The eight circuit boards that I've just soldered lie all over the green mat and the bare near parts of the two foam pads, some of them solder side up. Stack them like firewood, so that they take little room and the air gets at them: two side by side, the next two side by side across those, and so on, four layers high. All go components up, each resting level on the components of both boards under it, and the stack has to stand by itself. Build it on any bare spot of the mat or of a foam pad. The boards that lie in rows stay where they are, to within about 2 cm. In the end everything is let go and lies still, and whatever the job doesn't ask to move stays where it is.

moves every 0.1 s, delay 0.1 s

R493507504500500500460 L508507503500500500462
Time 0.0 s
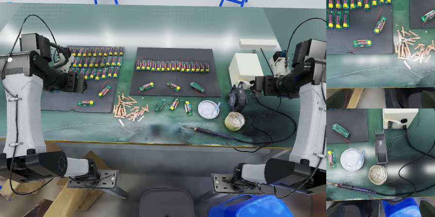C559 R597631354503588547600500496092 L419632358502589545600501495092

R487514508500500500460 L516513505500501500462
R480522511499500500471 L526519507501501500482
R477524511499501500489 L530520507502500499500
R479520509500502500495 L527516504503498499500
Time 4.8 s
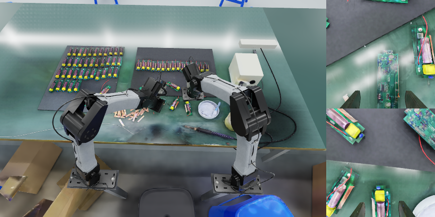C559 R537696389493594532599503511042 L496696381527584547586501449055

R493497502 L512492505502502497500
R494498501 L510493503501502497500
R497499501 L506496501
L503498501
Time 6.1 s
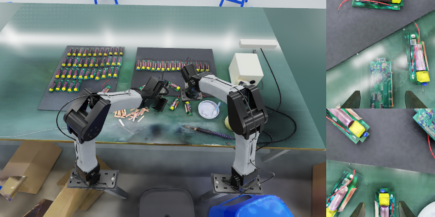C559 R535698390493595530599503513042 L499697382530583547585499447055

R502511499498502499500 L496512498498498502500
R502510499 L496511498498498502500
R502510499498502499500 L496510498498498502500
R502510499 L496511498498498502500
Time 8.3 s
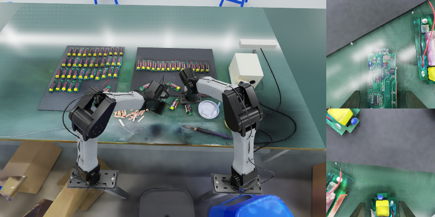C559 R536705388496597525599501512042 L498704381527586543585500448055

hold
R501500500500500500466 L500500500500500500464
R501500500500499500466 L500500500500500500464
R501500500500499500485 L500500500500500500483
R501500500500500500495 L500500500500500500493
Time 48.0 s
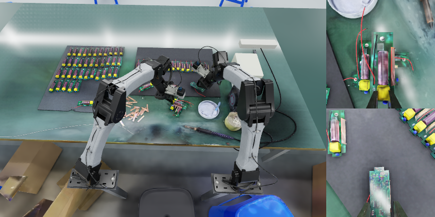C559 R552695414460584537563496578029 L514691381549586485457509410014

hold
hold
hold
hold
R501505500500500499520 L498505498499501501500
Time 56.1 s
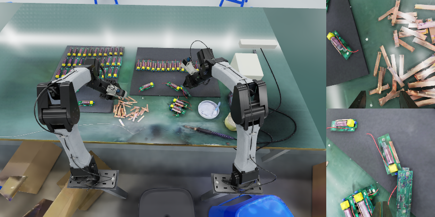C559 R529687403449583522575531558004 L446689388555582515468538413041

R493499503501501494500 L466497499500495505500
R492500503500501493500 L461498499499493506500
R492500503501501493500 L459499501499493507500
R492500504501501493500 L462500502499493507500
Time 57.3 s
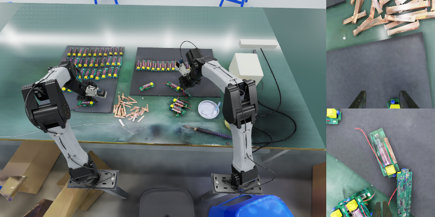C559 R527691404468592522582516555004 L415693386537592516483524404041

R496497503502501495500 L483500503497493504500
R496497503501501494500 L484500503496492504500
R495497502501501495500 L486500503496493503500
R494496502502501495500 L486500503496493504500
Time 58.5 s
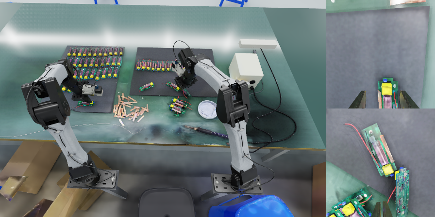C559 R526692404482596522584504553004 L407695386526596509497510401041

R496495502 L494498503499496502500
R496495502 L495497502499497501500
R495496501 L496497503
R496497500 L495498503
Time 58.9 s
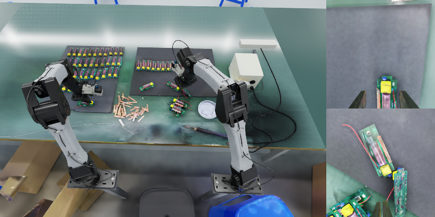C559 R526691404484596523585502553004 L406695386525597508499509400041

R497498500 L496499502
L497499500
L499499500
hold
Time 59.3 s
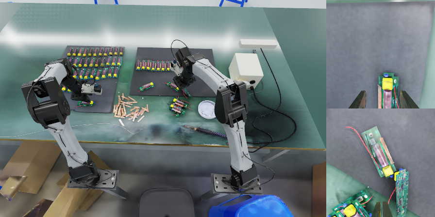C559 R525691404485596523585501553004 L405694387524597509501509400041

hold
hold
R507503503500500500539
R514506506499500500539
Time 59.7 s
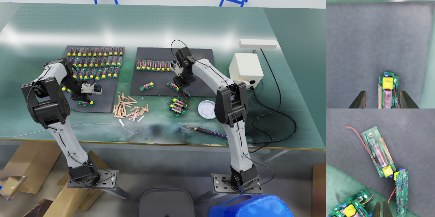C559 R525691404485596523585501553015 L405694387524597509501509400041

R520510509499500500518
R522513512
R519510511
R515511509
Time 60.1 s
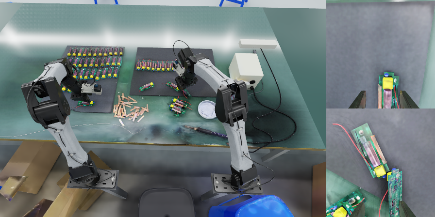C559 R530694407486597522586500552043 L405694387524597509501509400041

R510511507
R509511505
R509514501
R509517499
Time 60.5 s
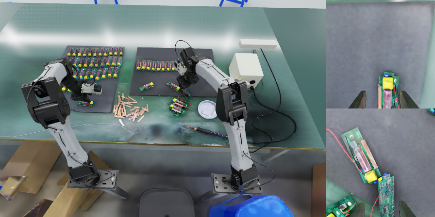C559 R531695409486596525585499552043 L405694387524597509501509400041

R509519498
R509516498
R509516498
R508516498
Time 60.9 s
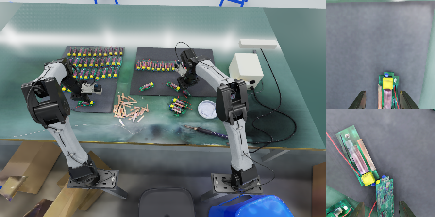C559 R531697409486596525585499552043 L405694387524597509501509400041

R508515497
R508513497
R508511497
R507509498
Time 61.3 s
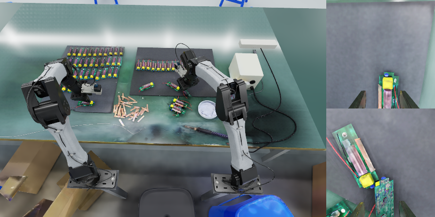C559 R531699409486596524585499552043 L405694387524597509501509400041

R507509498
R507509498
R506508498
R503504498
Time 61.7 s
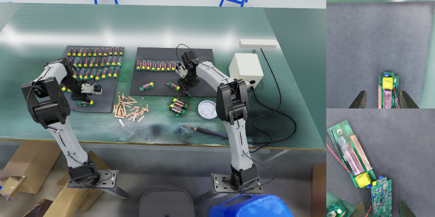C559 R533701409486596523585500552043 L405694387524597509501509400041

R500502499
hold
hold
hold
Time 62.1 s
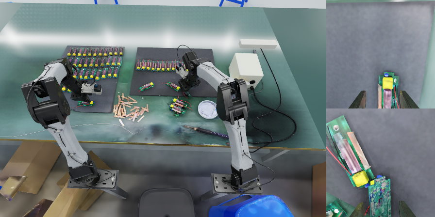C559 R533701409485596522585501553043 L405694387524597509501509400041

hold
R503499501
R506498503
R509496505
R510494506
R510492507
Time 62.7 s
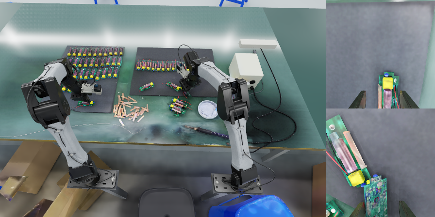C559 R535701409485596522585501553043 L405694387524597509501509400041

R509490509
R509488512
R510488512
R511490512
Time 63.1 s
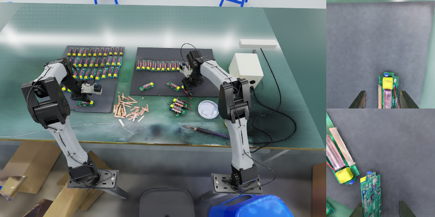C559 R539701411485597521585501552043 L405694387524597509501509400041

R512492512
R508493510
R508493509
R507494507
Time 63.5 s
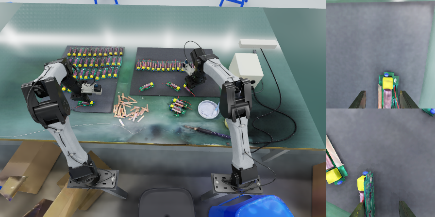C559 R542700413485596522585502553043 L405694387524597509501509400041

R508495508
R507495507
R508495507
R508495507
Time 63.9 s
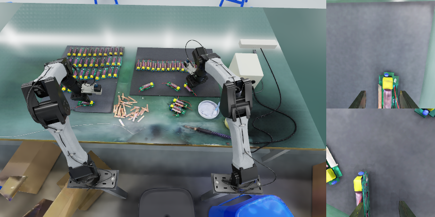C559 R544700414484596522585502553043 L405694387524597509501509400041

R509495508
R507495507
R505496505
R503496504
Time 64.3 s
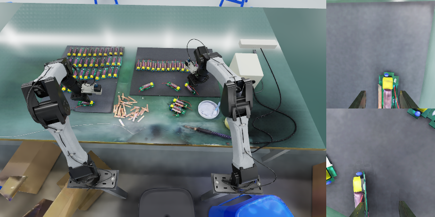C559 R545700416484596522585502553043 L405694387524597509501509400041

R502496503
R502496503
R502496503
R502496503
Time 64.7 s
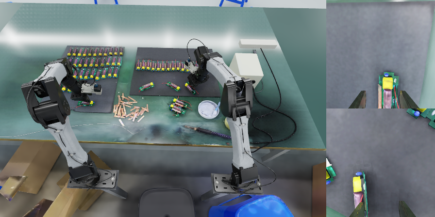C559 R545700416484596522585502553043 L405694387524597509501509400041

R501496503
R501497502
R501498501
hold
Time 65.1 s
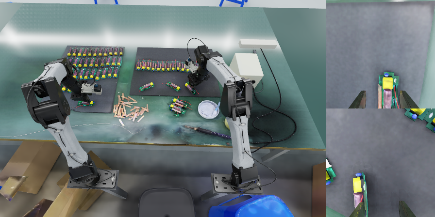C559 R545699416484596522585502553043 L405694387524597509501509400041

hold
R503499502501501499500
R506498504
R509498505
R510498507
R510501506
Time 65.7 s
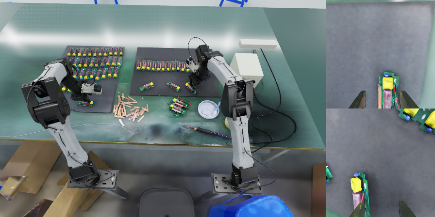C559 R548698418485596523585501552043 L405694387524597509501509400041

R508502505
R505498502
R501493501
R491491503502500501500
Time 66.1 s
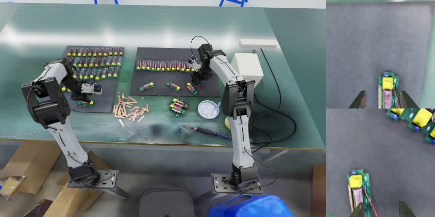C559 R550697419486596523586501552043 L405694387524597509501509400041

R483493505503500501500
R479496504503500501500
R481498502
R479499501
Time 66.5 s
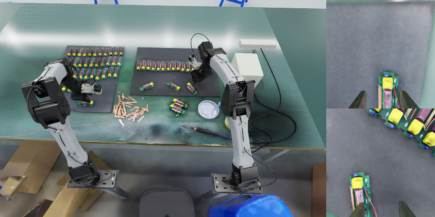C559 R549695420485596525586499552043 L405694387524597509501509400041

R480499502502501501500
R481499502
R482499501502501501500
R483499501
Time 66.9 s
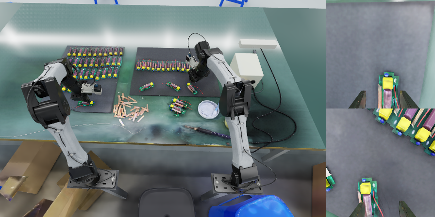C559 R545695421485595527586499551043 L405694387524597509501509400041

R483499501
R483499501501501501500
R484499501
R487501499
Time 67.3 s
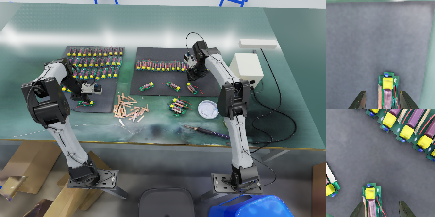C559 R543694422485594529586498551043 L405694387524597509501509400041

R489502498
R491502497
R491502497
R491501497
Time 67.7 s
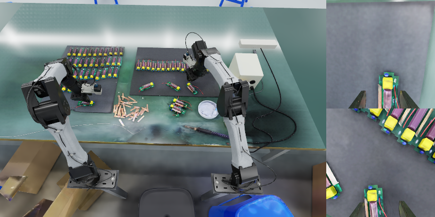C559 R542694422485594529586498551043 L405694387524597509501509400041

R491501497
R492501497
R495501499
hold
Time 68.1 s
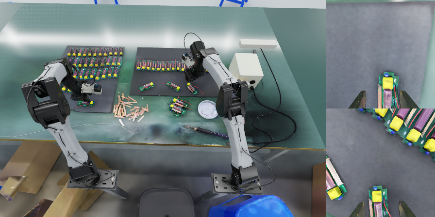C559 R540694422484595529586499551043 L405694387524597509501509400041

hold
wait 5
R499505498500498500500 L499503500499499500500
R497509497499496500500 L499506500498499500500
R498515495497497499500 L499510499497499500500
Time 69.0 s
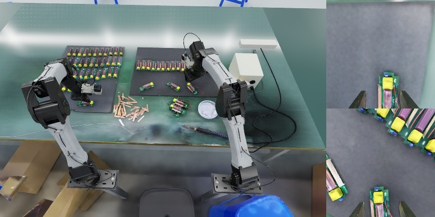C559 R540695422484594529586499551043 L405695387524597508501508400041

R498517494496497499500 L499512499496499499500
R499519494496497499500 L499511498496499499500
R498515495497497499500 L499507499
R498512495497498499500 L499506499
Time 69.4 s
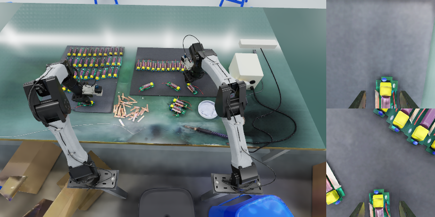C559 R540698422485595527586499551043 L405698386525597505501505400041

R499513495497498499500 L500506499498499500500
R499515495497498499500 L500509499
R498514495497498499500 L500511498497499500500
R498511495497498500500 L500509498
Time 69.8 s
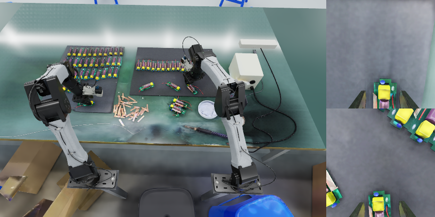C559 R540700421485596525586500551043 L405700386526597503501503400041

R498510496498498500500 L500506499
R498507496 L499504500
R498505496 L500504500
R498505496 L499503500
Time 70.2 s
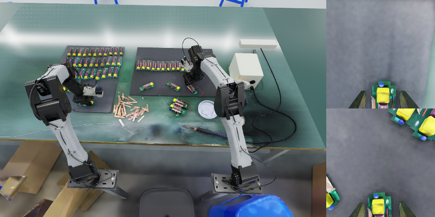C559 R540702421485596524586500551043 L405701386526596502501502400041

R498505496 L500503499
R498503497
R498501498 L500502499
R498499499 L500502499
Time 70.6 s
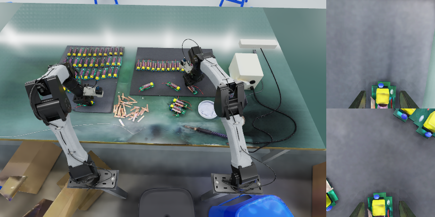C559 R540703420486596523585500552043 L405701385526597502502501400041

L500502499
R499497500
R500496501
R500496501
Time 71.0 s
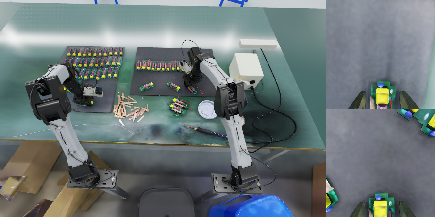C559 R540704420486596523585500553043 L405701385526597501502501400041

R500496501
R500496501
R500497501
R500497501
R500497501500500500465 L500500499500500499467
R500497501500500500465 L500500499500500499467
R500496501501500500485 L501500499500501499485
R499497502501500500490 L501500499500501500495
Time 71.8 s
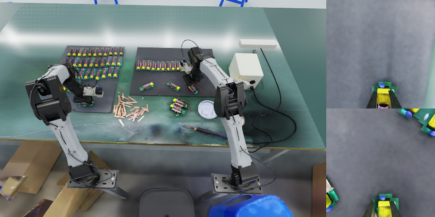C559 R540704420486596522585500553019 L405701385526597501502501400014

R500497501501500500490 L501500499500501500495
R499497501501500500490 L501500499500501499495
R499490502502500501490 L500493501502500500504
R499483503503500501490 L500486503504500501500
R499473505505500502490 L499476505507500502500
R498464506507500502490 L499466506509500503500
R498461503507501502490 L507459507509499503500
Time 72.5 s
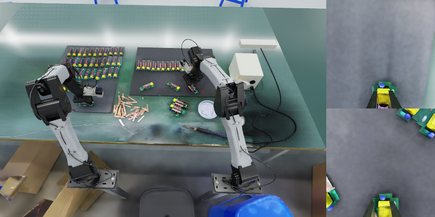C559 R540702420486596524585500553019 L405700385525597502502502400014

R497460500506502502490 L516456507508498502500
R496465493504505502490 L528461506506495501500
R494472487502507502490 L540467506505493500500
R495480483500508501490 L542471505504491499500
